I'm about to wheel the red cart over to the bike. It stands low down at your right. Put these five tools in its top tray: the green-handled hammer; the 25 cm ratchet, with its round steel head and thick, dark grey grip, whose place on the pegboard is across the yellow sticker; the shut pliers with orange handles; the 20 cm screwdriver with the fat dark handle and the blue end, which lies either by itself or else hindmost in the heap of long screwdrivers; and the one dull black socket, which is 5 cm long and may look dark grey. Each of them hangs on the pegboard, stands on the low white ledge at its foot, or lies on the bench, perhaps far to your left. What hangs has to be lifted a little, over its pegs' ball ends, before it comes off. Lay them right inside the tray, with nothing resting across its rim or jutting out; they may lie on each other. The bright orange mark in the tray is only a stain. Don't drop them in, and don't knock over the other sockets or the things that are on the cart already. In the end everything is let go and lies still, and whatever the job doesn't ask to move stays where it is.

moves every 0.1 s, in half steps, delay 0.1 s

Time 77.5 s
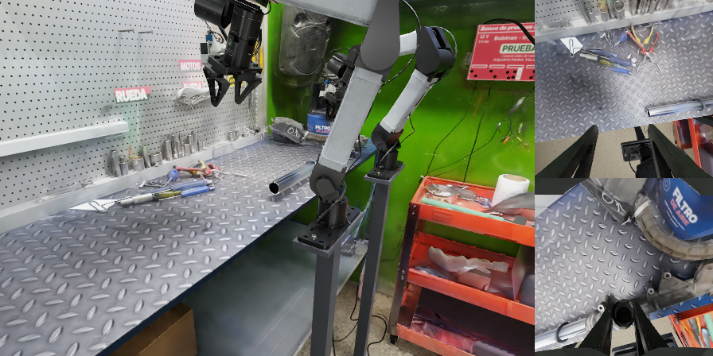C520 R569553549468591527589519542028 L478520432467590530567499574065

R634504491481526490490
R626510495483526489490
R623514502483526491490
R625524507481526492490
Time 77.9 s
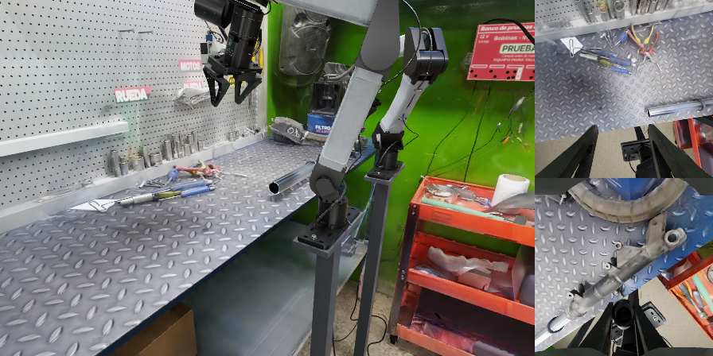C520 R590556549479595522597517520028 L478520432467590530567499574065

R631530509481526492490
R637534508481524494490
R645536510483524493490
R651540507487522493490
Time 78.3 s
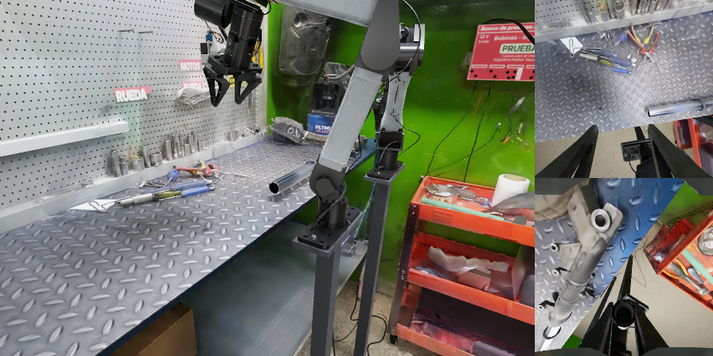C520 R614564550484598511598517494028 L478520432467590530567499574065

R653542501487522493490
R652544493490522495490
R652546491490522495490
R651550487492522495490
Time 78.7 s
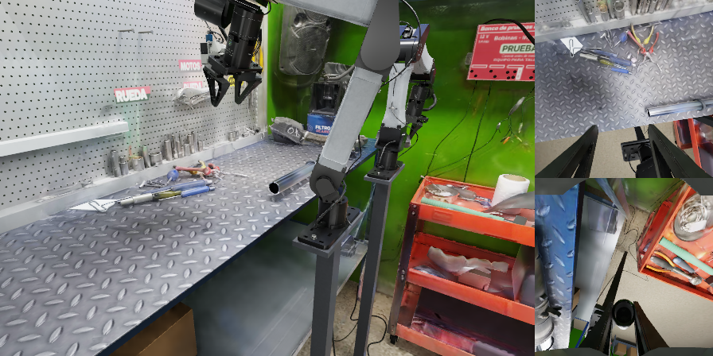C520 R640575550486599507595515474028 L478520432467590530567499574065

R651550485494522495490
R651552485496522494490
R651552485496522494490
R649552487497524492490
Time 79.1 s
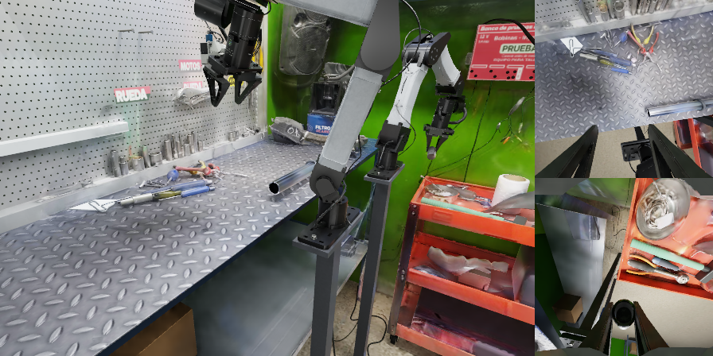C520 R666586548488599506590513458028 L478520432467590530567499574065

R649552487497524490490
R652550489499524488490
R652550489499526488490
R636554490499524488490
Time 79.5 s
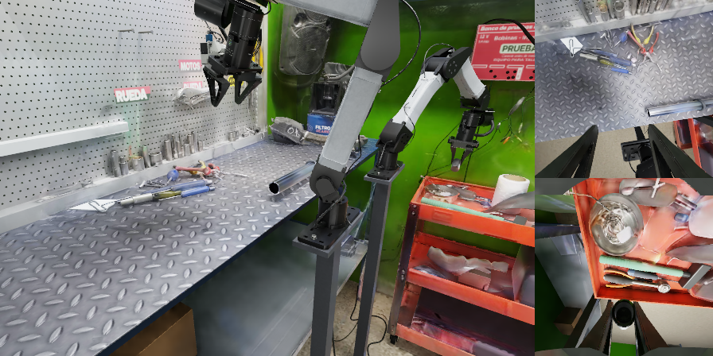C520 R692598546494600508584509446028 L478520432467590530567499574065

R616558492497524488490
R580570495497518490490
R556582495497514492490
R525596492496510498490
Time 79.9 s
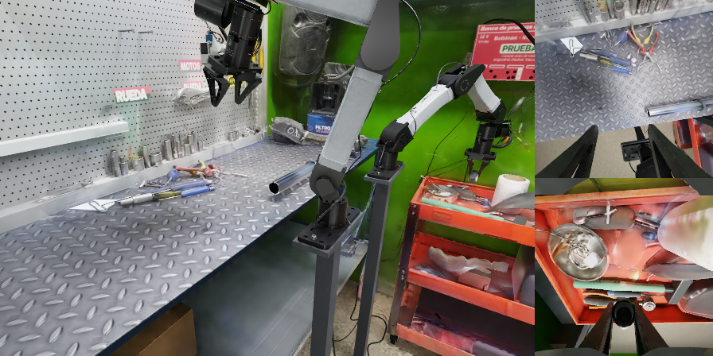C520 R707611546501600509579505439028 L478520432467590530567499574065

R511604489496508502490
R501598490496506502490
R499586492496504502490
R504558498
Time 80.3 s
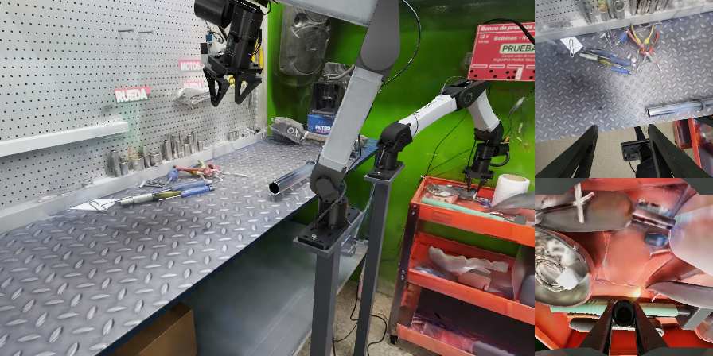C520 R707630545499600508578505438028 L478520432467590530567499574065

R506544503
R509528507
R507520509
R503510510498500498490
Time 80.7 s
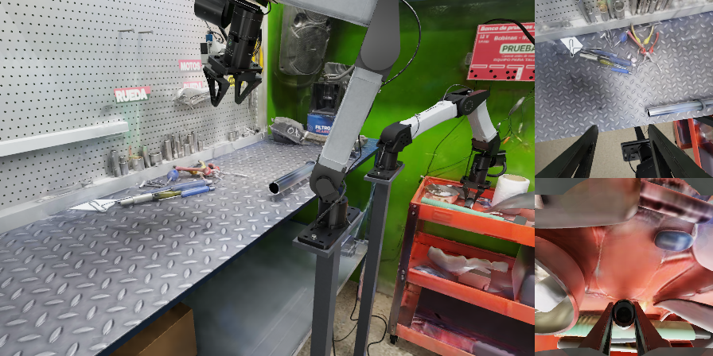C520 R707637545499600508578506437028 L478520432467590530567499574065

R503502510
R503498508
R505498508
R505498508
R505498508
R503498506
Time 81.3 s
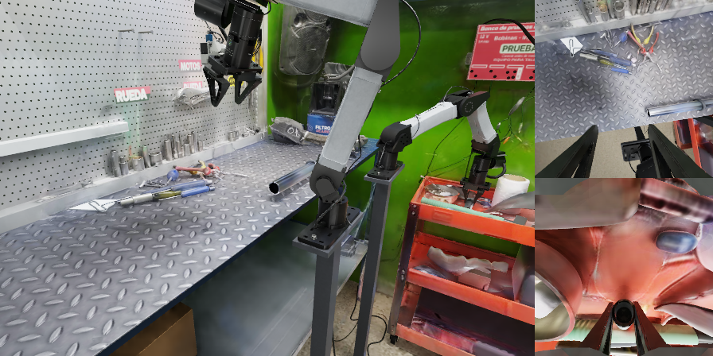C520 R707638545500600507578505437028 L478520432467590530567499574065

R501498506
R499498506
R498498504
hold
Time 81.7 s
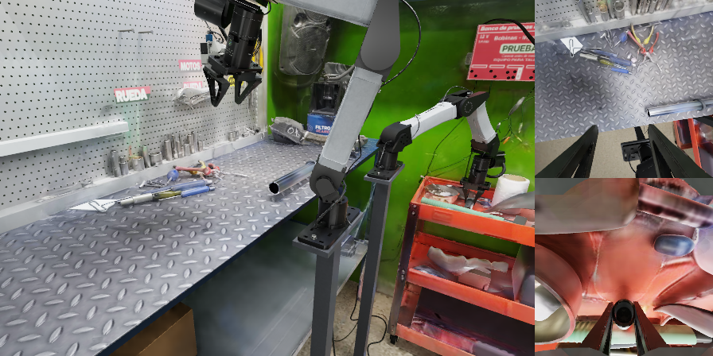C520 R707638545500600507578504437028 L478520432467590530567499574065

hold
hold
hold
R502498500500500500516
R502498500500500500517
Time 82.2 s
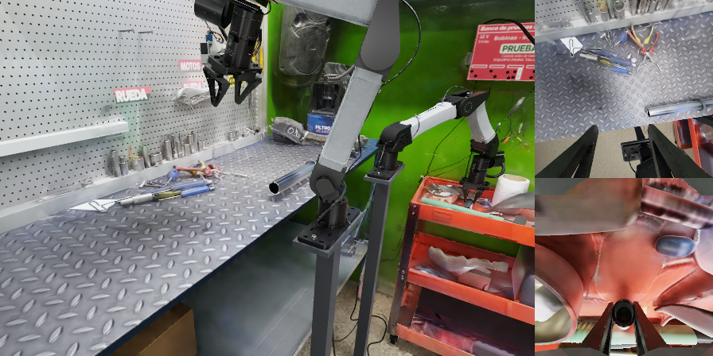C520 R708637546501600507578504437037 L478520432467590530567499574065

R502500500500500500511
R498502498
R496494498
R496488498
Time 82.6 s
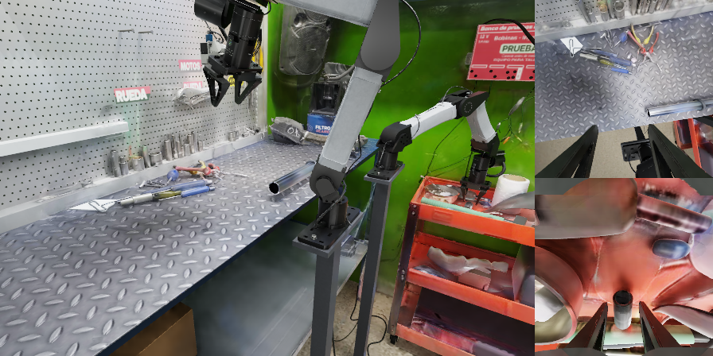C520 R708637546501600507578504437043 L478520432467590530567499574065

R496464498
R498440498
R504400502
R514364505503500494500
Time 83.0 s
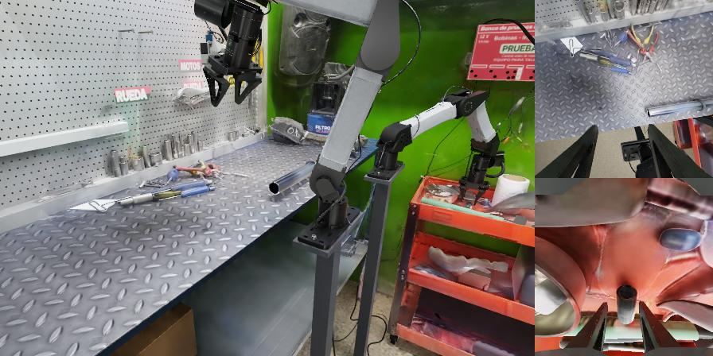C520 R705635545496600505577507437043 L478520432467590530567499574065

R523350508505500490500
R521358508505500490500
R512394505503500492500
R514422505503500492500
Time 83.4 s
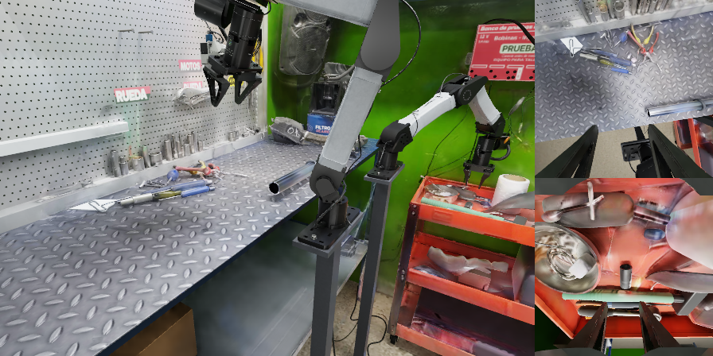C520 R706616545496600505577506437043 L478520432467590530567499574065

R517440507505500490500
R521446508505500490500
R523446508505500488500
R523448508505500488500
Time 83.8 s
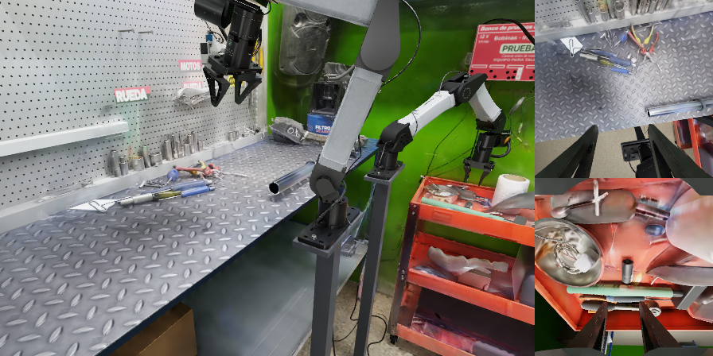C520 R705616545495600505577507437043 L478520432467590530567499574065

R525448508505500488500
R523448508505500488500
R521454508505500490500
R514468505503500492500
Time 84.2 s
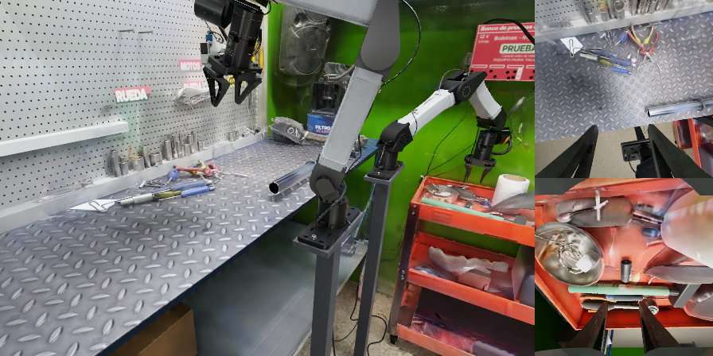C520 R707611545499600506577505437043 L478520432467590530567499574065

R508486501
R502494500
hold
hold
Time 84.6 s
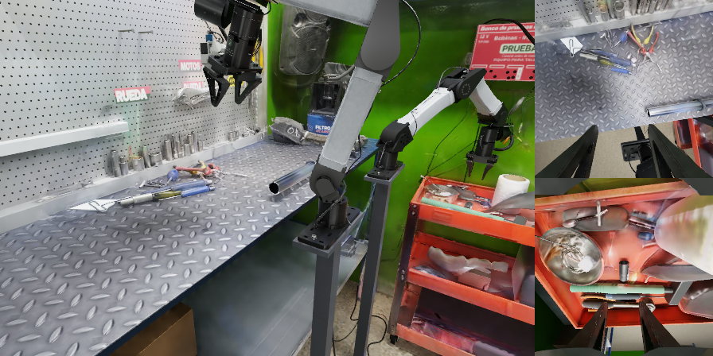C520 R708609545500600506577504437043 L478520432467590530567499574065

hold
hold
hold
hold
hold
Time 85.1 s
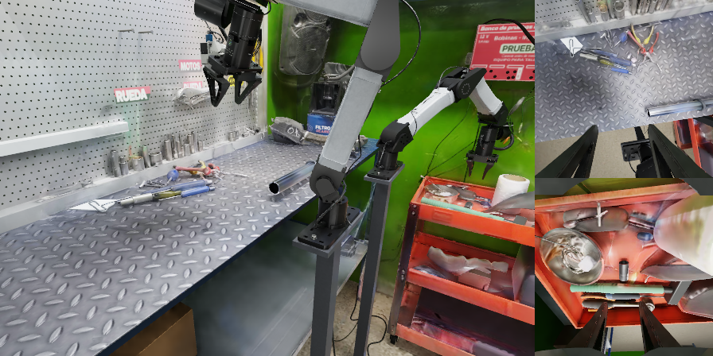C520 R708609545500600507577504437043 L478520432467590530567499574065

hold
hold
hold
hold
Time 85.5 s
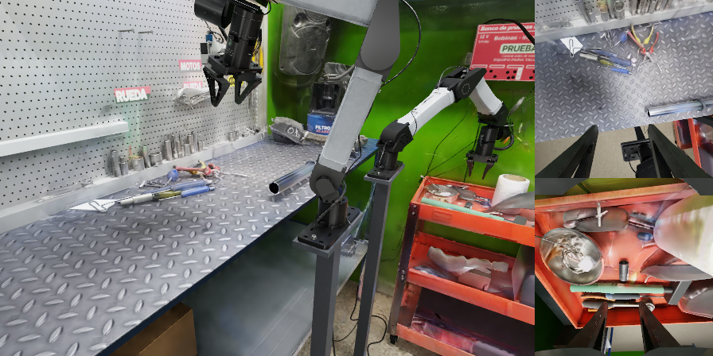C520 R708609545500600507577504437043 L478520432467590530567499574065

hold
hold
hold
hold
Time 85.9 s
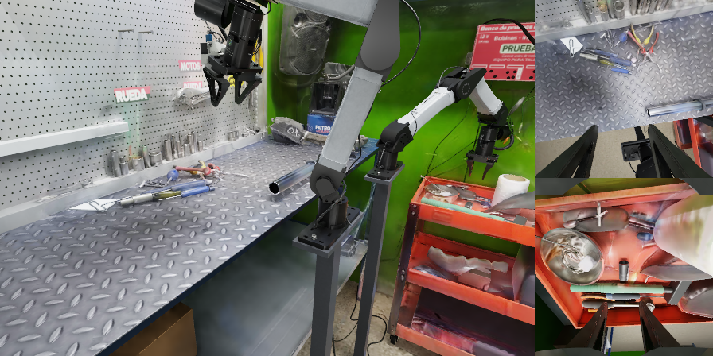C520 R708609545500600507577504437043 L478520432467590530567499574065

hold
hold
hold
hold
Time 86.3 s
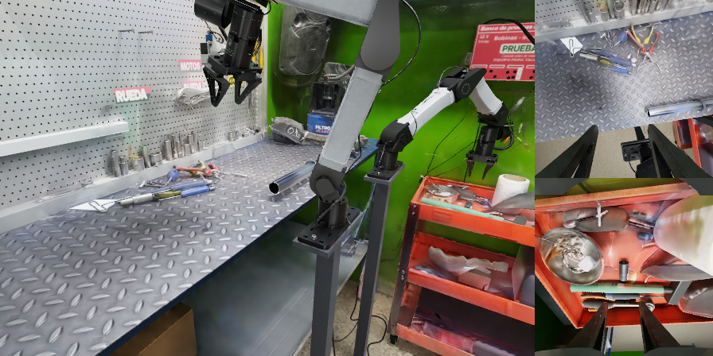C520 R708609545500600507577504437043 L478520432467590530567499574065

done
